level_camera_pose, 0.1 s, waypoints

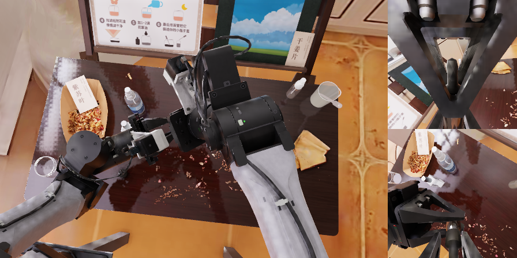R -21 548 151, -42 88 23, 83 26 49, 27. L -31 583 161, 91 4 42, 38 38 -84, 21. Camera 760, 0 97 25, 100 0 0
R495637288458588523583526549027 L492646290591504542538538416021

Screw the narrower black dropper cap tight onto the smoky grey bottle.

R495638287458588521583527549027 L492645290591502542538539416014
